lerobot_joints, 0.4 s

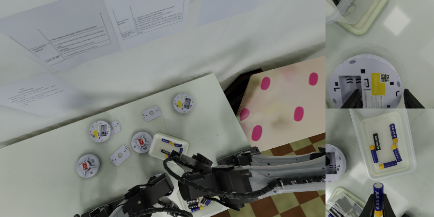R joints 81 71 50 -54 13 39, 78 -74 120, 26 21 -94, 64 -77 0, 13. L joints -77 80 40 -44 12 62, 15 80 44, -18 -15 -97, -64 77 0, 66. Camera 155 -6 746, 26 -8 -96, -34 -94 -1
{"right_j1.pos": 80.5, "right_j2.pos": 70.8, "right_j3.pos": 50.0, "right_j4.pos": -54.0, "right_j5.pos": 12.9, "right_j6.pos": 39.1, "right_grip.pos": 14, "left_j1.pos": -77.3, "left_j2.pos": 80.0, "left_j3.pos": 40.1, "left_j4.pos": -43.7, "left_j5.pos": 12.2, "left_j6.pos": 62.0, "left_grip.pos": 71}

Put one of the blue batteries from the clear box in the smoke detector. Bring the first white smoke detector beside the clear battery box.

{"right_j1.pos": 80.5, "right_j2.pos": 70.8, "right_j3.pos": 50.0, "right_j4.pos": -54.0, "right_j5.pos": 12.9, "right_j6.pos": 39.1, "right_grip.pos": 0, "left_j1.pos": -82.3, "left_j2.pos": 70.9, "left_j3.pos": 44.0, "left_j4.pos": -50.9, "left_j5.pos": 5.6, "left_j6.pos": 56.3, "left_grip.pos": 70}
